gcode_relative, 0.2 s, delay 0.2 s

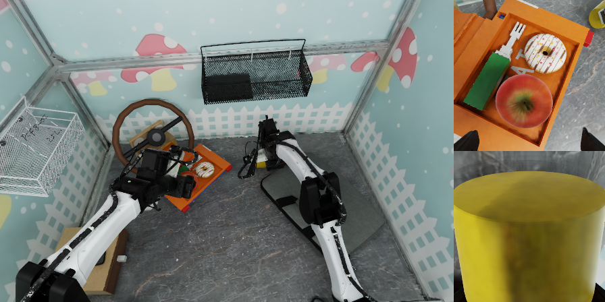R 585 -182 41, 43 -8 -90, 89 19 41, 82. L 390 158 189, 58 -26 -77, -35 -94 6, 85. Camera -50 1 861, 64 0 -77, -4 -100 -3

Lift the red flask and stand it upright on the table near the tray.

T1 G91 G1 X-0.8 Y-0.5 Z-0.5 A0.0 B0.0 C0.0 S82.2
T2 G91 G1 X-15.1 Y-4.8 Z12.3 A-10.5 B7.8 C-1.5 S86.2
